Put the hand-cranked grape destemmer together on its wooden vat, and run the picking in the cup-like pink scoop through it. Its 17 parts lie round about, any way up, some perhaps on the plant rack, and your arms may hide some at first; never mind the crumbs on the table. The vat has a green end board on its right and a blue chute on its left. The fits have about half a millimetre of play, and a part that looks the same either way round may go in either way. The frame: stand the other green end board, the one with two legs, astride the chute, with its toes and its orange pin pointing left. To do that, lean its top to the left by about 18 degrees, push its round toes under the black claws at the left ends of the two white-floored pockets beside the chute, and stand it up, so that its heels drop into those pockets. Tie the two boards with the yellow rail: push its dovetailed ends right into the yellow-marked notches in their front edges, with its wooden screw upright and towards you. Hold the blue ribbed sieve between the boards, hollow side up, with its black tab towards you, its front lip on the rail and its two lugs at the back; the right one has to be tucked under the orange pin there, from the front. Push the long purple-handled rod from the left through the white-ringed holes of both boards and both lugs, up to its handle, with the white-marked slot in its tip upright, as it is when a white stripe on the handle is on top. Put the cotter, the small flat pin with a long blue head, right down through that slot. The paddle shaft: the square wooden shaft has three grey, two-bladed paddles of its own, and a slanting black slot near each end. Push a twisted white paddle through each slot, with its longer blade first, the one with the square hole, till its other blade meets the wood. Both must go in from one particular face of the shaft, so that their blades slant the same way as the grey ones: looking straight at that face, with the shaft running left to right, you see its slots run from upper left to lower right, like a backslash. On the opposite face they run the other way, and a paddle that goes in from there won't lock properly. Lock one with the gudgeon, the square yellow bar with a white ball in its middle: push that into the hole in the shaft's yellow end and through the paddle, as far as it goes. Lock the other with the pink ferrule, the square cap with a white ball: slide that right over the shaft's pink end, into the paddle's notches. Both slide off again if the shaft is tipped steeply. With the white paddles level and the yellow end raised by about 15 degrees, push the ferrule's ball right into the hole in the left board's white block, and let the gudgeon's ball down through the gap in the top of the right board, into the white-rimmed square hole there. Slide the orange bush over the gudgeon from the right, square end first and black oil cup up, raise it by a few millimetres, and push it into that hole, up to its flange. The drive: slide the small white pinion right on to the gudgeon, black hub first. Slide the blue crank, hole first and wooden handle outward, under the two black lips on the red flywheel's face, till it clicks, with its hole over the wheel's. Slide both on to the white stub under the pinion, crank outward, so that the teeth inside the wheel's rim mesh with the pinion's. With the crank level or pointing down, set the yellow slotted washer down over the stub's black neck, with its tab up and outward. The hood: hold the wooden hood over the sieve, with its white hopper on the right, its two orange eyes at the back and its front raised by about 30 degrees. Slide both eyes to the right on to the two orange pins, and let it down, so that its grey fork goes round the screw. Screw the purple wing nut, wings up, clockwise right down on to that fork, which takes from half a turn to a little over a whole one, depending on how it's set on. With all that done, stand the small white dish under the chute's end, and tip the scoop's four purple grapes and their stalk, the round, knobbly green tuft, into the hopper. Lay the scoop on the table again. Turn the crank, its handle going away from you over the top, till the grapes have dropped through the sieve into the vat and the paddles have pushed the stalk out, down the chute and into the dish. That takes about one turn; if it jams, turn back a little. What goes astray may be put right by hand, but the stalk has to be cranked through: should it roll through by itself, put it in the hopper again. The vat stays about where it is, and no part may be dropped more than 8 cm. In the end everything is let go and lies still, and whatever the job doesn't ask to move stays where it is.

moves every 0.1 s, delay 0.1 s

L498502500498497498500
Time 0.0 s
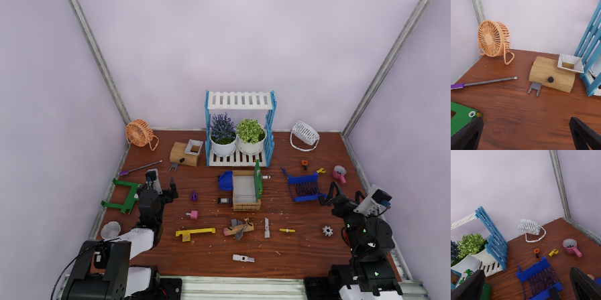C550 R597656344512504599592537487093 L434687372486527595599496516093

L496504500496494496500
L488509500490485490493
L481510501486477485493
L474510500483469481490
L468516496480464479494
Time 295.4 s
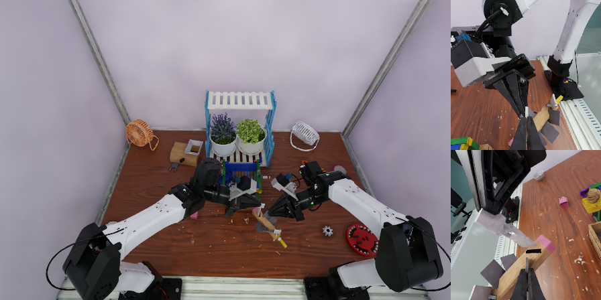C550 R533674330409535477497548587003 L527655329596526489488500401002

L501496499
L500497498
L500498498
hold
hold
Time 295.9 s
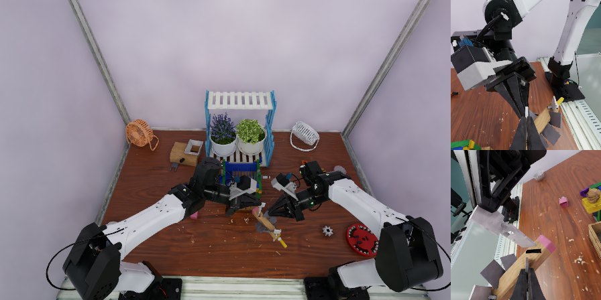C550 R533674330409535477497548587003 L527654329596525489488501401002

hold
hold
hold
hold
hold
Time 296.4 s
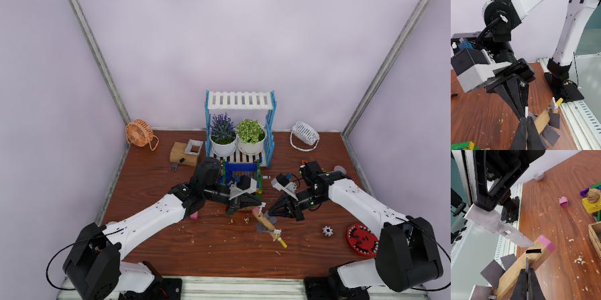C550 R533674330409535477497548587003 L527654329596524488488501401002

hold
L499502502
L499503503
L500504504
L501506504499502500499
L501505504
L501503504
hold
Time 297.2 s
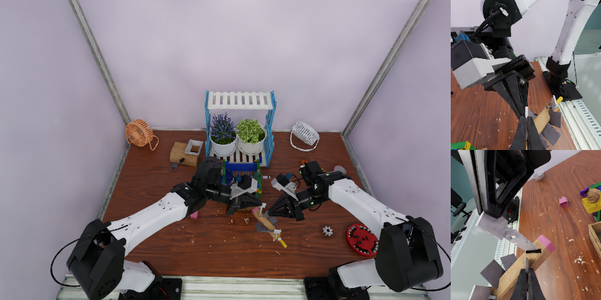C550 R533674330409535477497548587003 L528656329596525486486498401002

L499498502
L499498502
L499499502
L500499502
hold
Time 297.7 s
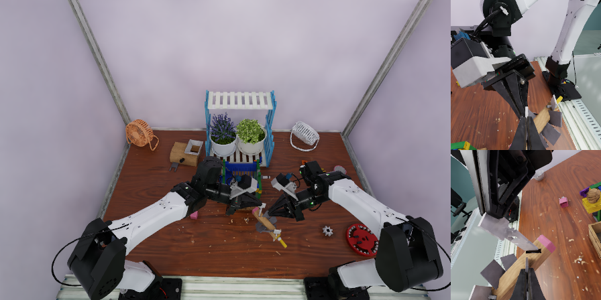C550 R533674330409535477497548587003 L528656330596524486486498401002

hold
hold
hold
hold
hold
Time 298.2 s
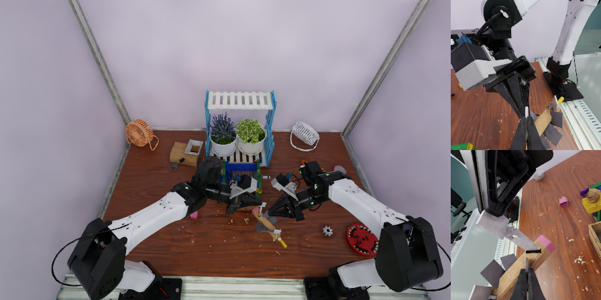C550 R533674330409535477497548587003 L528655330596524486485500401002

L500501498499500501499
L501501495498501501499
L501501495
L501501496
L501501496
L501501496
L501501497
L500501497
L500501498
L500501498
L500501498
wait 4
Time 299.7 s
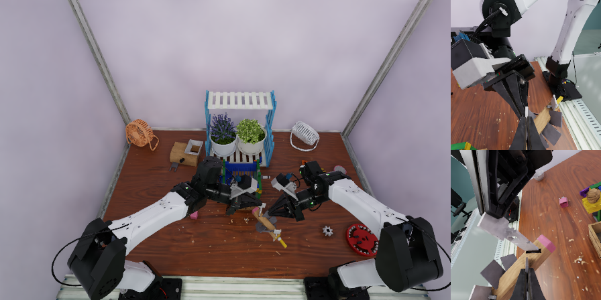C550 R533674330409535477497548587003 L528656330596524485485499401002

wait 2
L499499501501499499499
L499498503
L499498503502499498499
L499497503503499498499
L499498503503499498499
L499499502503499498499
L499499502502499498499
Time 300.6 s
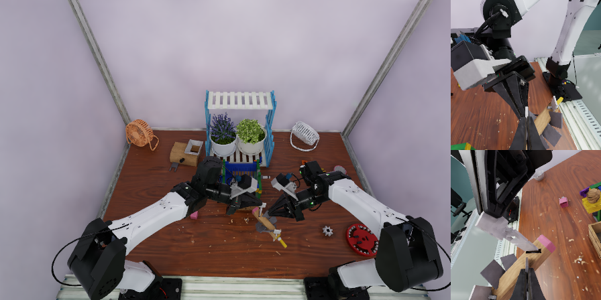C550 R533674330409535477497548587003 L528655330596524486485499401002

L498499502
L498501501
L498502499
hold
hold
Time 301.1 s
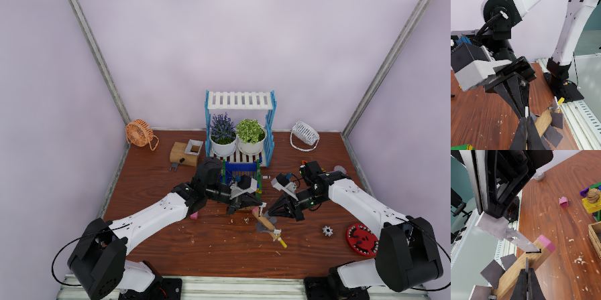C550 R533674330409535477497548587003 L528655330596523486486501401002

L499498500
hold
hold
hold
hold
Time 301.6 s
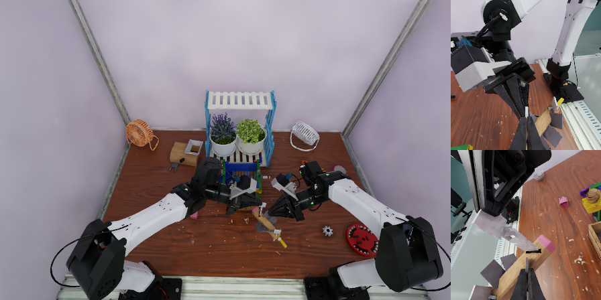C550 R533674330409535477497548587003 L528655330597522486486501401002

hold
L500501501
L500502501
L500503501
L500504501
L500505501
L500505501
L501505501
L501503501
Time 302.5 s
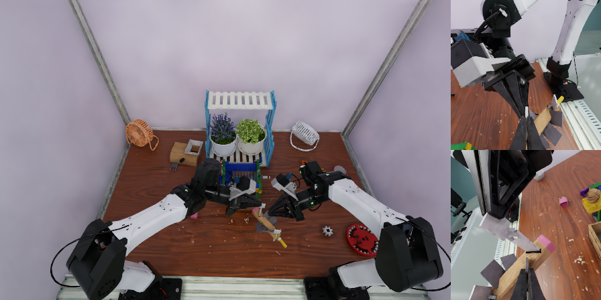C550 R533674330409535477497548587003 L528656329596523486486501401002

L501503502
L501502502
L501503501
L501503501
L501503501
L501503501
L501503501
L501503501
L501503501
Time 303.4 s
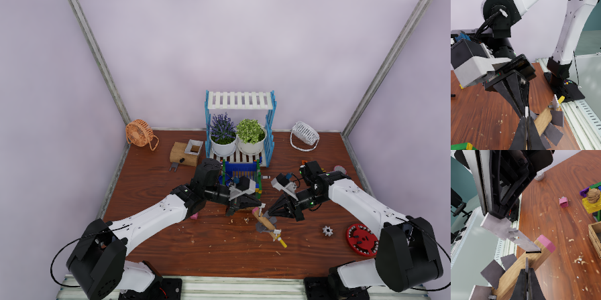C550 R533674330409535477497548587003 L528656330597522487486502401002

L501502501
L501502500
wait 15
L501503499
L502505498500501501499
L501505498
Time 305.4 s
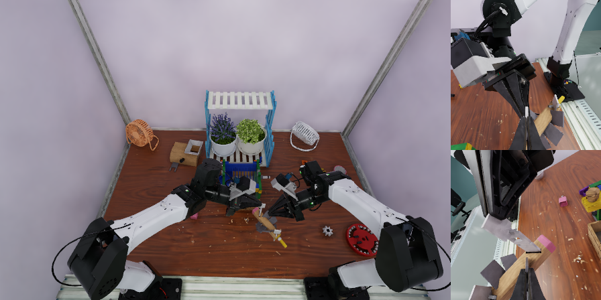C550 R533674330409536477497548588003 L528657330597522486486501401002

L501508499
L500510500
L500509500
L499512501
R499498499 L498514501
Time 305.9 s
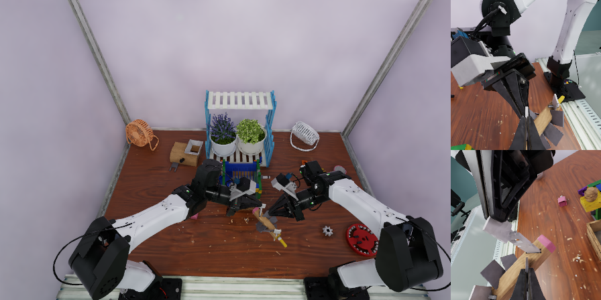C550 R533674330409536478498548588003 L528657330597522486485502401002

R499498499 L498514501
R498497499 L499516501
R498497499 L500500500500500500499
R498497499 L500500500
R498497499
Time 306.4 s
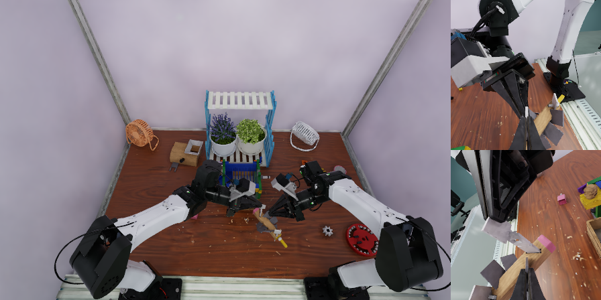C550 R534675330410537478499549587003 L528658330597520485484503401002

R498497499
R498497499 L499501501
R498497499 L499502500
R498497499 L499504500
R498497498 L499507500
R499497498 L499509500
R499497499 L499511500
R499497499 L500500500500500500499
R499497498 L500500500
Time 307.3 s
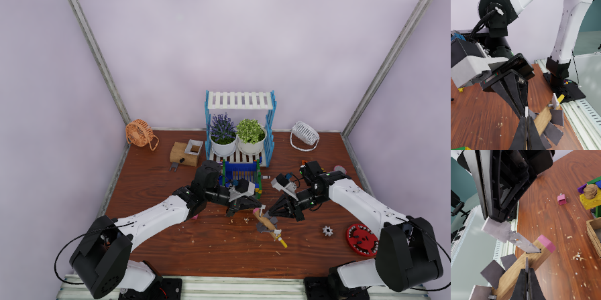C550 R534675330410537478499549587003 L528658329597519485484504401002

R499497498 L499500500
R499497499 L499499500
R499497499 L498498500
R499498499 L498498500
R499498499 L497498500
L497498500
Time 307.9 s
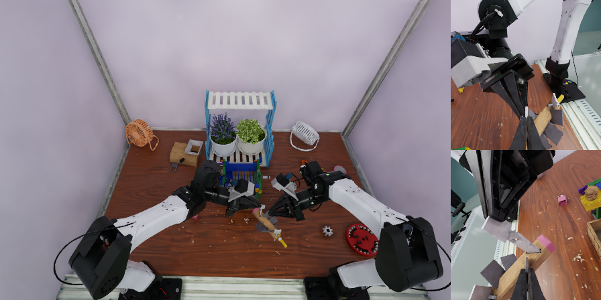C550 R534674330410536478498549587003 L528658329597519484483504401002

L497498500
L497498499
L497498499
L497498499
R501502501 L497498500
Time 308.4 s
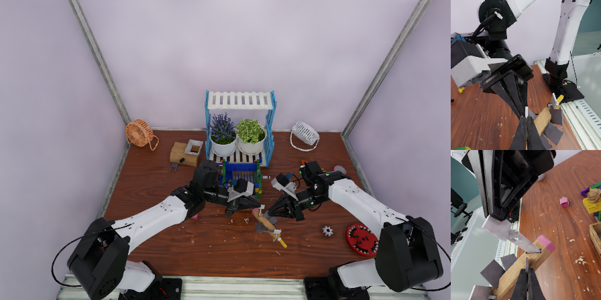C550 R533673330409534477496549587003 L527657329597519484483504402002

R501502501 L496498500
R502502501 L497498500
R502503501 L497498500
R502503501 L497498500
R502503501 L497499500
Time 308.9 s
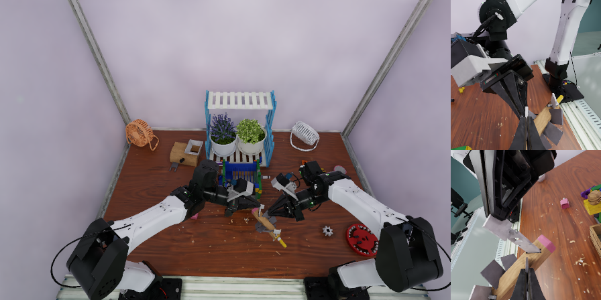C550 R533673330409534477496549587003 L527656329597519484483504401002

R502503501 L498499500
R502503501 L498499500
R502503501500501497498 L499500499
R502504501500501497498 L500500499498500502499
R502505501500501497498 L501501499498500502499
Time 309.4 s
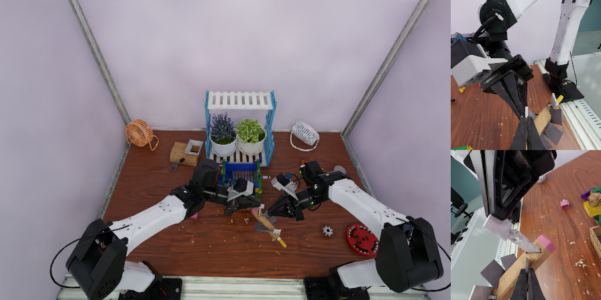C550 R533673330408533477495548588003 L527656329597519484483504402002

R502505501500501497498 L502502500497499503499
R502506501499501496498 L502503500497499502499
R502506500499501496498 L502503500497499503499
R502506500499501496498 L502503500497499502499
R502506500499501497498 L502503500497499502499
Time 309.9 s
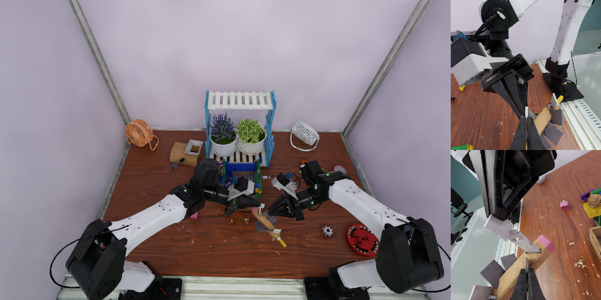C550 R533672330408533477495548588003 L527656329597521485484503401002

R502506501500501497498 L502503500
R502505501500501497498 L502502500
R501504500 L501501501
R501503500
R501503500
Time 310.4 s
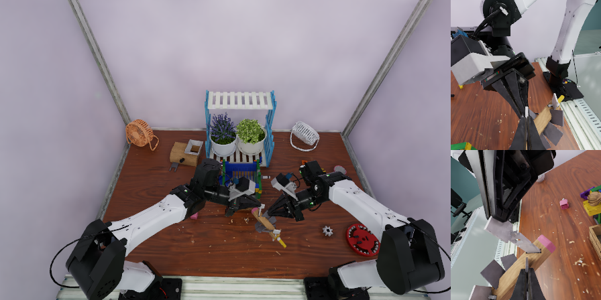C550 R533673330409534478496548588003 L527656329596522486485501401002

R501503500
R501502500
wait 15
L500498501501500497499
L499498502502499494499
L499500502502499494499
